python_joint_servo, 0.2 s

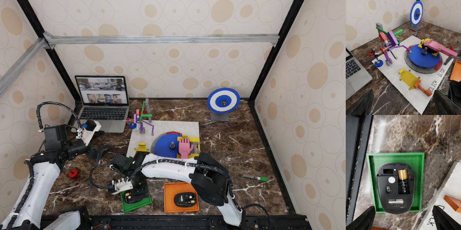R joints 70 117 92 -55 -3 -39, 137 98 69, -1 17 -99, 95 31 4, 84. L joints 11 59 46 -32 52 37, 282 223 226, 57 -69 -44, -77 -64 1, 90. Camera -135 -54 879, 65 0 -76, -1 -100 0
right.servo_j([1.230, 2.041, 1.610, -0.965, -0.057, -0.674])
right.gripper.move(0.084)
left.servo_j([0.191, 1.030, 0.800, -0.552, 0.909, 0.648])
left.gripper.move(0.090)

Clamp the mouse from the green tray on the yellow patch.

right.servo_j([1.235, 2.035, 1.599, -0.982, -0.094, -0.671])
left.servo_j([0.193, 1.007, 0.798, -0.562, 0.927, 0.656])
